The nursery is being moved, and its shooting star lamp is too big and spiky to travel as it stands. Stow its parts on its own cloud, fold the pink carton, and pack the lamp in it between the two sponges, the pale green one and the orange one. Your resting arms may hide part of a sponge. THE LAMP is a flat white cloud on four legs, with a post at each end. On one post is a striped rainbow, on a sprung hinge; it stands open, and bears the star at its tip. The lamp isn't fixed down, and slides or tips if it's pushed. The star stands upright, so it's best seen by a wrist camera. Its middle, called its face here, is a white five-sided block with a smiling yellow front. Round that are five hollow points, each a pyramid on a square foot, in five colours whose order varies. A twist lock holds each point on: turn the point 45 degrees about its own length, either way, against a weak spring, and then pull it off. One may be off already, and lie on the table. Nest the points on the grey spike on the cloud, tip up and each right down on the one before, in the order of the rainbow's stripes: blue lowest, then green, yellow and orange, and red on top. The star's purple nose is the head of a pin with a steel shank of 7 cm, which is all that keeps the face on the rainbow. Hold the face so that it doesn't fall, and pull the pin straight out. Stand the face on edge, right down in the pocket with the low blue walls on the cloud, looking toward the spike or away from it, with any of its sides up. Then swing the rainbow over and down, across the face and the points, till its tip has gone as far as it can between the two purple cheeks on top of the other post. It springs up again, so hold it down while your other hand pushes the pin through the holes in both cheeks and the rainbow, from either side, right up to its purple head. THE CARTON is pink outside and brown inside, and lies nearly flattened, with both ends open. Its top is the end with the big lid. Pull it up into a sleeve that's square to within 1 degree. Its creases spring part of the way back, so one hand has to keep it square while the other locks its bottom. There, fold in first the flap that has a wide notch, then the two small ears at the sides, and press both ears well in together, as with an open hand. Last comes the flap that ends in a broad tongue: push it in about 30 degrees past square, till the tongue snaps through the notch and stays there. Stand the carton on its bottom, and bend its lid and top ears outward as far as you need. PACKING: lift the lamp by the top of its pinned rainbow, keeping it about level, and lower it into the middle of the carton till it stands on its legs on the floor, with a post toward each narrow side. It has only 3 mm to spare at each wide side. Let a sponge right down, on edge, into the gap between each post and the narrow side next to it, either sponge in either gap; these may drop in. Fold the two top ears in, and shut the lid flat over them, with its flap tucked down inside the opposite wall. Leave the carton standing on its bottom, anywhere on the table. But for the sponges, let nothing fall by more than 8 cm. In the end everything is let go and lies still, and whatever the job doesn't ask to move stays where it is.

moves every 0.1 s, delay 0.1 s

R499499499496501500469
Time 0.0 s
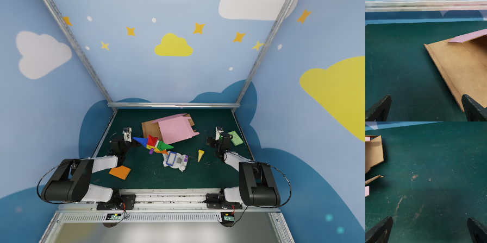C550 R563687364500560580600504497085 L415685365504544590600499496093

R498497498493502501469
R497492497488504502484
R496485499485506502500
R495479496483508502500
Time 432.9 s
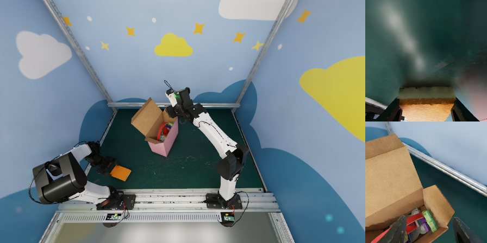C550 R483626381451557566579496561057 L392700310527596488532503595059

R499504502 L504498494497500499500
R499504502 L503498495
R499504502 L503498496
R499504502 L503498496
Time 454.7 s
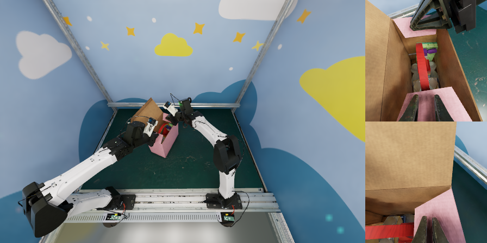C550 R475650381425553539546500589006 L464650347540563567586501448019

R511472501498506496500 L500479497497501502495
R509460502500505498500 L501470499499501501495
R506454503502504499500 L501468499499501500495
R506469502501504499500 L500483498498501501495
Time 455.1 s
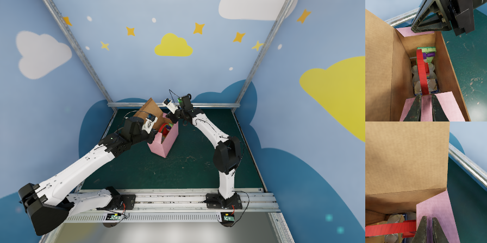C550 R476638382426553541548499588006 L465638348541561568585501448010

R506487502499503498500 L500497497497501502500
R507502502497503497500 L499508497496500503500
R506502502498503498500 L500509498496500502500
R504497503500503499500 L500506499497500502500
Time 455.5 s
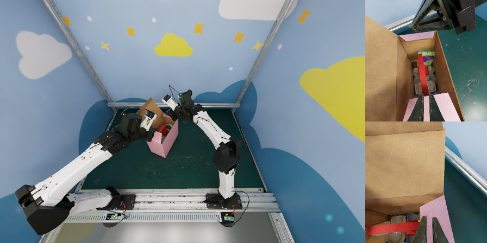C550 R476638381427556540548500588006 L465637347540562567585501448007

R504493504501503500500 L501505499
R504493504501503500500 L501504499
R504493504501503500500 L501503500
R504493504 L501502500
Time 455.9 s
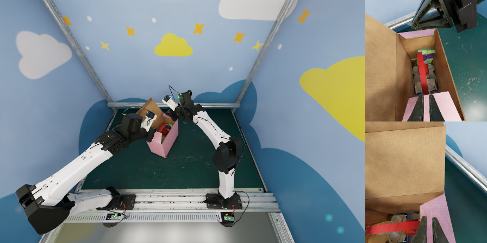C550 R476638381427556540549500587006 L465638347540563567585501448007

R504493504501503500500 L501502500
R504493503 L501502500
R504493503 L501502500
R503493503 L501502500
R503493503 L501502500
R503493503 L501502500
R503493503
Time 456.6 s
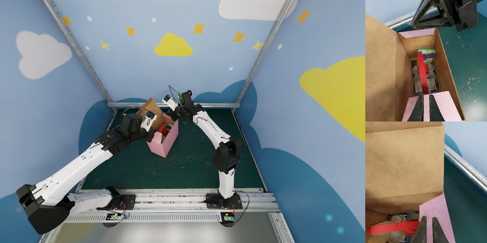C550 R476638381428556541549501587006 L465638347540563566585501448007

R503493503
R503493502
R503494502
R502497501
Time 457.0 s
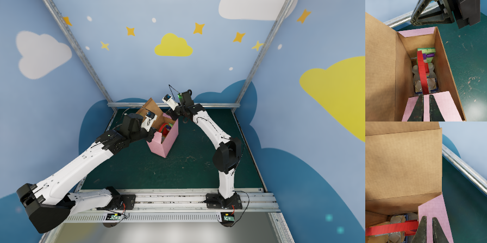C550 R477637382428556542550500586006 L465638347540564566585501448007

R502497501
R502497501
R502497501
R502498501
R502498501
R502498501
R504498499498504501515 L488498495
R507498497496508503515 L476495489501501499500
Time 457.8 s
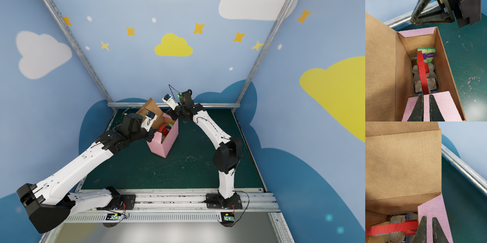C550 R477637382428556542551500586013 L464638347539564566585501448007

R509498495494511505508 L464493482502503498500
R511497492493512507500 L459493475502505498500
R511489491494513508500 L461496472502507498500
R508482493498511508500 L477502477500508499500
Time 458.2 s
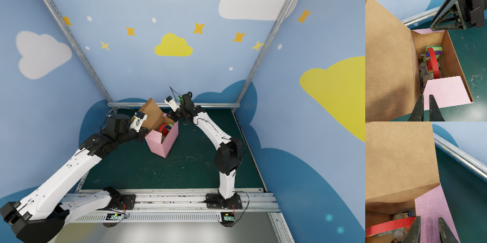C550 R480641380432559544561512578021 L449632342541559570586500449007

R508481493498513509500 L479509477500511498500
R510484492496515510500 L477512477502514496500
R508488492496513508500 L479513480501512496500
R509487492495515509500 L485512485505515494500
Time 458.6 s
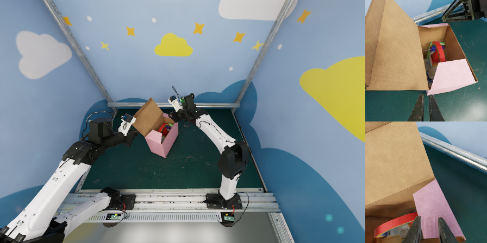C550 R483640378435558549570520569021 L438634338544557570585499448007

R510487491494517511500 L491514491509519493500
R512488488491520512500 L487523502511521491500
R513487487491521513500 L488523511515523490500
R512486488491521513500 L496515522518527488500
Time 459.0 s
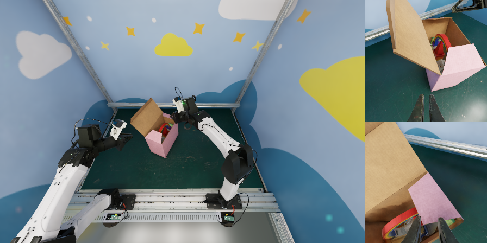C550 R487640376440559554579532553021 L431641338554550568579496439007

R513488488491521513500 L501510529521529487500
R509489492494516510500 L506503522518524490500
R509492492494516509500 L510493522518522489500
R510493490493517509500 L514480523520522488500
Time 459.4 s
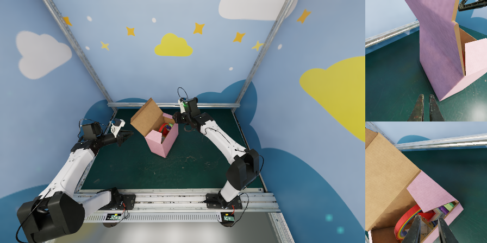C550 R491638373446559559583545531021 L429647350573535559564494423007

R509495490494514508500 L511480521517518490500
R510494489494515508500 L512476523516518490500
R512495488493516508500 L516468522516518489500
R511497488493514507500 L515469519514516490500
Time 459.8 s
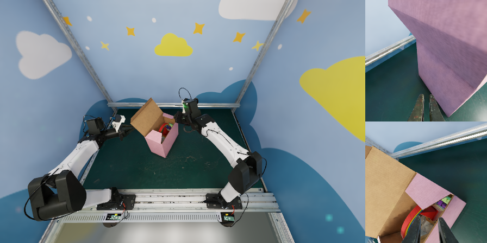C550 R493638371449560562583553517021 L430643359582522553554499416007

R513498486491515507500 L521473506508513491500
R515499486490518508500 L526475494504510493500
R517500484488520509500 L530474487500508496500
R517500482487521510500 L530475484497505500500
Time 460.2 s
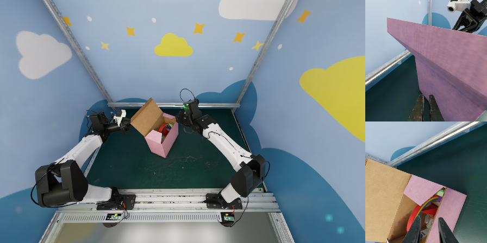C550 R496637369455562564580560498021 L437638362588515546546501411007

R518501482487522510500 L532477478493503505500
R519502483487522509500 L535485475488501509500
R514503486490516506500 L525496479488500508500
R510502490494510503500 L526506479488499511500
